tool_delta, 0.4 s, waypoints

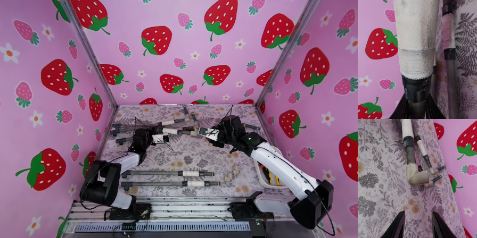R 145 659 443, -48 65 59, 26 -53 81, 38. L -154 755 544, 30 36 89, 5 92 -39, 22. Camera 894, -1 77 64, 100 2 0

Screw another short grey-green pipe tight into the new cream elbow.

R461512511505487542499 L497444563535527508478
